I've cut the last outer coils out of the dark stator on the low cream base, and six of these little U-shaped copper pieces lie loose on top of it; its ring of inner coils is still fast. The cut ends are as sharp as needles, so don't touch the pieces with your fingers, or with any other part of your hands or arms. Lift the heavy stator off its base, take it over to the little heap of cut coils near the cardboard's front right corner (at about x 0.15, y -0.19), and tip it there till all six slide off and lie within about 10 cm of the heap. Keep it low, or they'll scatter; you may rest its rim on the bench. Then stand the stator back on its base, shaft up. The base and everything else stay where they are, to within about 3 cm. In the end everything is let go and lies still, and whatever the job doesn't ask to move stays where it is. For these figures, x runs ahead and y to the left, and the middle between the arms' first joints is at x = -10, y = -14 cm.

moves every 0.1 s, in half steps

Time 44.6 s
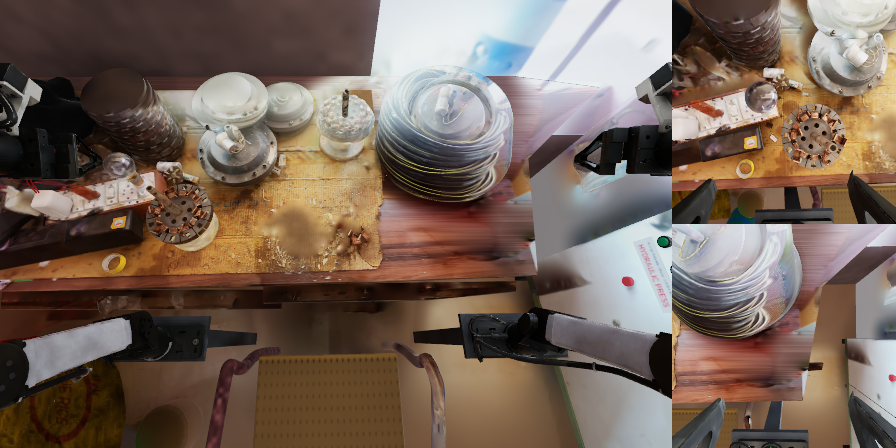C568 R612604317497589546600503500092 L391605320503589545600497501092

L506504498502506500500
L512508499504510498500
L528516496514528497500
L547518491524544494500
L565524486531560492500
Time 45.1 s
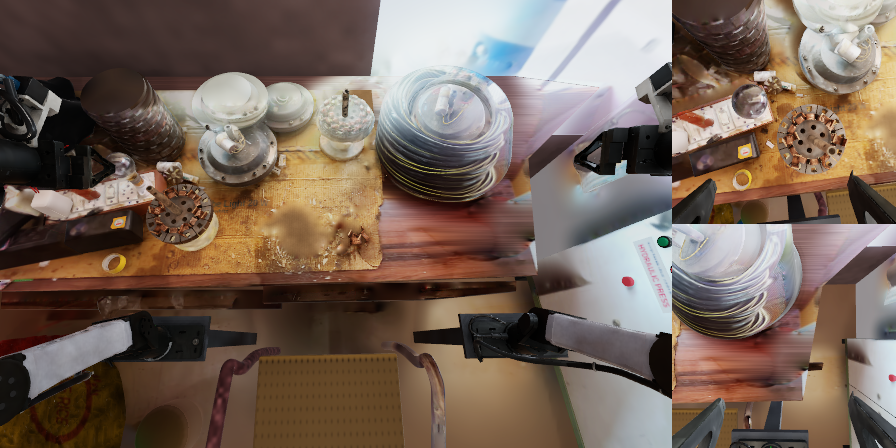C568 R612604317497589546600503500092 L394610320509587549599496489092

L573528487535568490500
L571538491533570488500
L569540492533572488500
L556534496527558490500
L548528499520544493500
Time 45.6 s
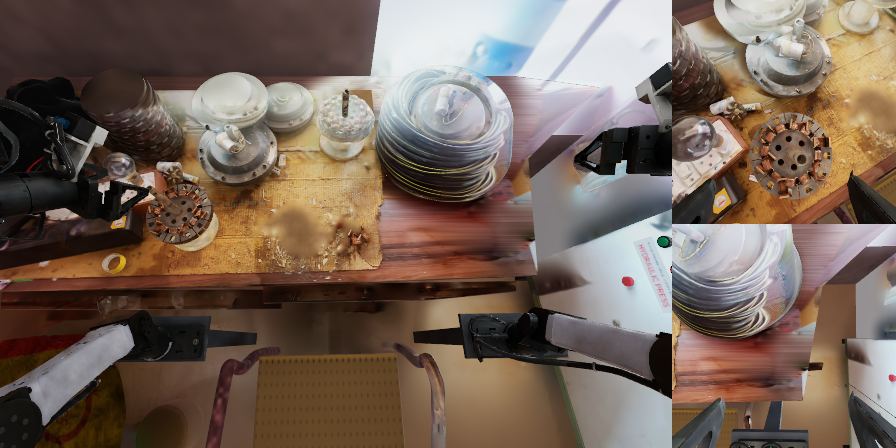C568 R612604317497589546600503500092 L404622320533577555589495454092

L534510500516526495500
L524500498512516497500
L516492497510510497500
L514488497508510497500
L514488497508508497500
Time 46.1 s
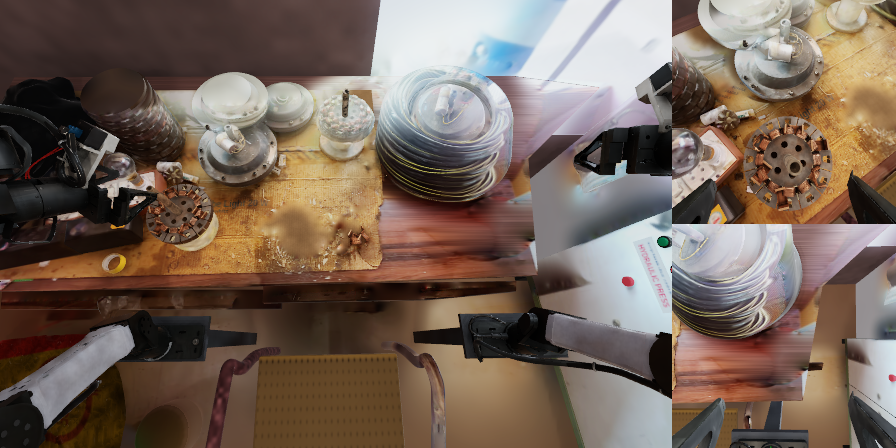C568 R612604317497589546600503500092 L406624320537575555586496449092

L514486497508508497500
L512486497506506496500
L512486499506506496500
L510488499506506498500
L508492499504504498500
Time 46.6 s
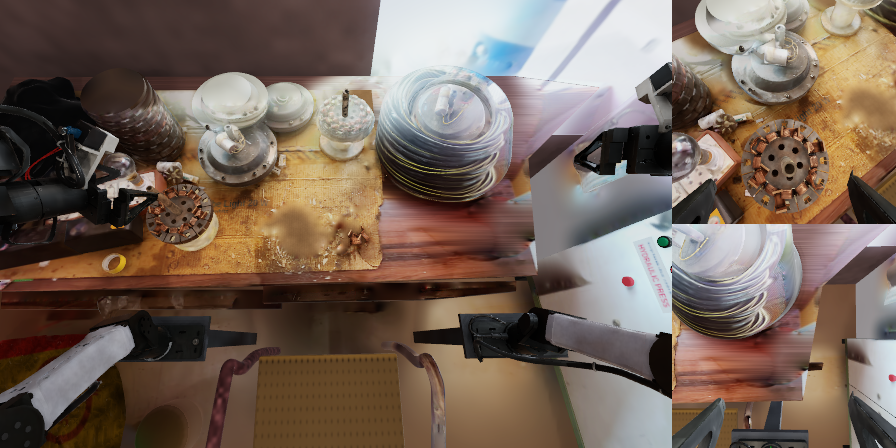C568 R612604317497589546600503500092 L407623320538574556585496447092

L504494500
L502498500
hold
hold
hold
